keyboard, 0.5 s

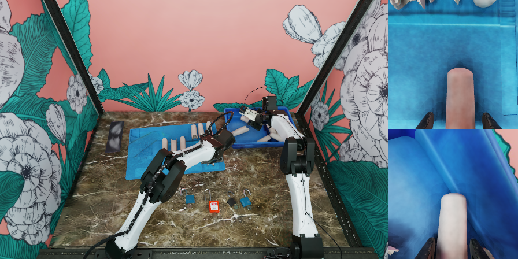R 315 866 777, -26 77 58, 51 -40 76, 36. L 78 865 541, -5 89 45, 99 0 12, 51. Camera 891, 1 77 64, 100 -1 0

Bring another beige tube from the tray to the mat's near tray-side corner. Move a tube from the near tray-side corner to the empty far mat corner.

R> d1 f1 k1 x29 L> f3 s1 j1 x40
